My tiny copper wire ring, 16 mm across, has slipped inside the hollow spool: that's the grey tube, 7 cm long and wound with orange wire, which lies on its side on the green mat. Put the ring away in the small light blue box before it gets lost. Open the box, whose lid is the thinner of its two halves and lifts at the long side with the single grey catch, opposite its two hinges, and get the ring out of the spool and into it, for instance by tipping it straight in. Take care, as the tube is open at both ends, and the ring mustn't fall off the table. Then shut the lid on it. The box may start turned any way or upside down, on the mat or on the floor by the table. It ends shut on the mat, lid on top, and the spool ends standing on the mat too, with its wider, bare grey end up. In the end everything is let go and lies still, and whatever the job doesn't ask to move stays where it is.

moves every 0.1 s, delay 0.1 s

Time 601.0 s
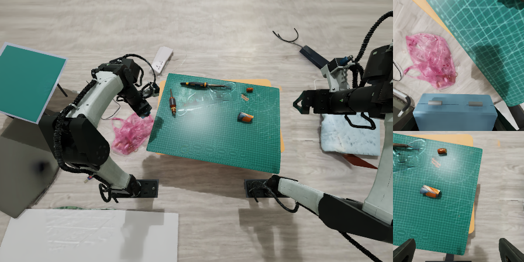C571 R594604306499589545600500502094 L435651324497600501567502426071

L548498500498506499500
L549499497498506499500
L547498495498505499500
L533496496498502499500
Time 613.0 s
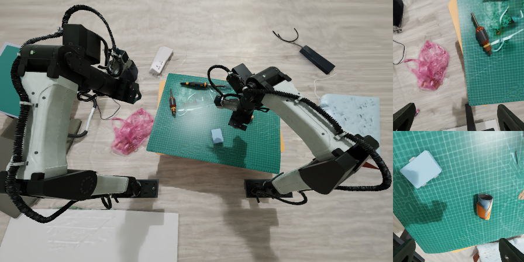C571 R545638308505600508534491594094 L435609318508594534596501473094

R477528483493476488500 L498496494
R475531480492474487500 L497496495
R477530480493474486500 L497496496
R480528481493475487500 L497495496
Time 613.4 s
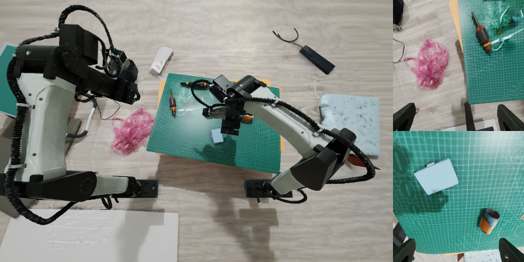C571 R536644304511599505512493599094 L435609318509594533596501473094

R489521486495482489500 L497495496
R492519489495484490500 L497495496
R494517490496486491500 L497495496
R494519490496486491500 L497495497
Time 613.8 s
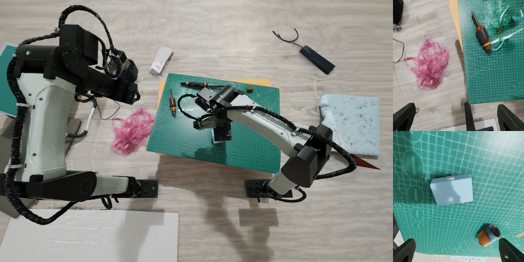C571 R529650300517598504493497600094 L435609317509594533596501473094

R496515491497489492500 L497495497
R499515494497492493500 L497495497
R503515497497495493500 L497495497
R504516497497496494500 L497495497
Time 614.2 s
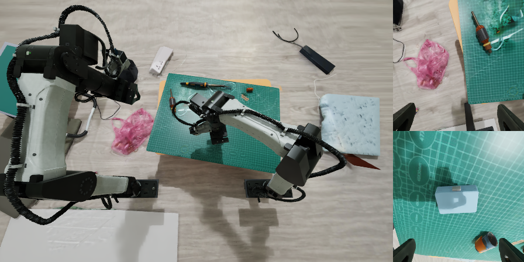C571 R525653298519598505484498599094 L435609317509594533596501473094

R504516496498496494500 L497496497
R504515496498496494500 L498498498
R504515496498496494500
R504516496497497494500 L500501502
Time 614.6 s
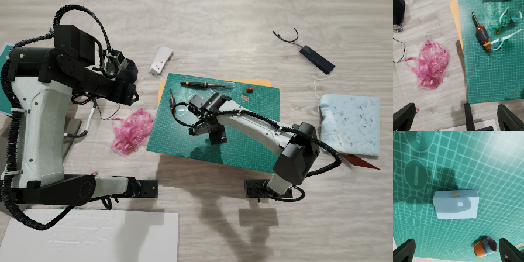C571 R525656298520598505483498598094 L434608316509593535596501473094

R505514495497497494500 L500500503
R506511495497497494500 L500500503
R507508494497497494500 L500500503
R507507494497497494500 L500500503
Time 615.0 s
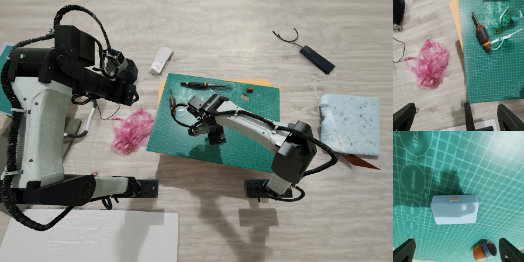C571 R524658299520598505482498598094 L434608316509593535596501473094

R507507494497497494500 L500500503
R508507494497498494500 L500500503
R508507494497498494500 L500500503
R508507495497498494500 L500500503
R508507495497498494500 L500500503
R507507495497498494500 L500500503
R508507495497498494500 L500500503
R508507495497498494500 L500500503
R507506495498498494500 L500500502
R508506495498498494500
R508507495498498494500
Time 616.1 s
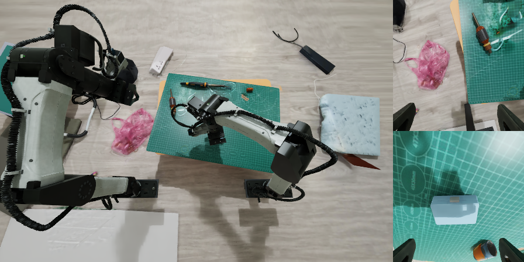C571 R524658299520598505482499598094 L435608316509593535596501473094

R507507495497498494500
R507507494497498494500
R508506494497498494500
R508506494497498495500
R507506494497498495500
R507506494497498495500
R508506494497498495500
R508506494497498495500
R508506494497498495500
R507505494497498495500
R507505494497498495500
R507505495498498495500
R507505495498498495500
R503512496498499495500
R500518497498499495500
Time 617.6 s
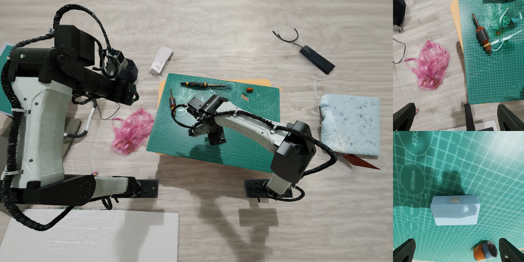C571 R524659298521598505482499598094 L435608316509593535596501473094

R499519498498500495500
R500519498498500496500
R502516498499500497500
R503515498499500497500
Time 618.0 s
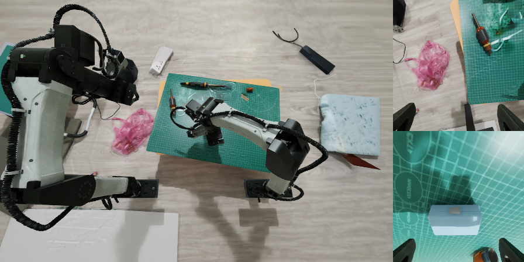C571 R523663299522597504481500598094 L435608316509593535596501473094

R503515497499500497500
R503515497499500497500
R504515497499500496500
R504515497499501496500
